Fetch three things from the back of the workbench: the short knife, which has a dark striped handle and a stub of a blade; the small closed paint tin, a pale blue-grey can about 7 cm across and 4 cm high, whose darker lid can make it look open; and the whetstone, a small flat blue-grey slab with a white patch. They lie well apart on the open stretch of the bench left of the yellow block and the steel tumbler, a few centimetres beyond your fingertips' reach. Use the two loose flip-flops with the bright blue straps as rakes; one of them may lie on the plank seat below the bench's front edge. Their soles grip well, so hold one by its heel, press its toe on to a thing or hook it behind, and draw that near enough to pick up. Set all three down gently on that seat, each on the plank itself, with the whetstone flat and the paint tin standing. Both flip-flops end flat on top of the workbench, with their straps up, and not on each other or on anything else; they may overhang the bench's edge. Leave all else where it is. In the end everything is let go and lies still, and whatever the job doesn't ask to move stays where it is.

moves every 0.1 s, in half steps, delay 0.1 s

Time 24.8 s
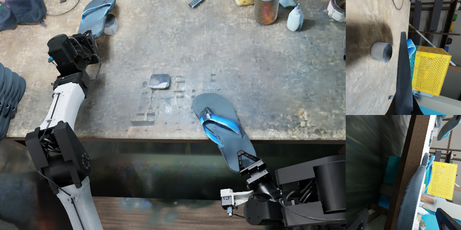C564 R506715310460536584480407531094 L394681413500531595495405531012

R482490509502496509500 L498580502484498497490
R489494506503498507500 L498572502484498497490
R493496505501498504460 L500562492482498497490
R497494506502500502460 L501556482478498496490
R497490506501500504460 L504546458470498496490
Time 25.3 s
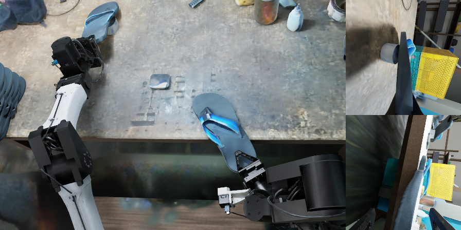C564 R503715311458534584482406529066 L394686413500535594495407535012

R497490506502500502460 L508536438462500495490
R497488506502500502460 L511526410454500493490
R499488506502500502473 L514520393450500493490
R503496505499498494480 L514520383450500495490
R506496503498496491482 L512522380452500495490
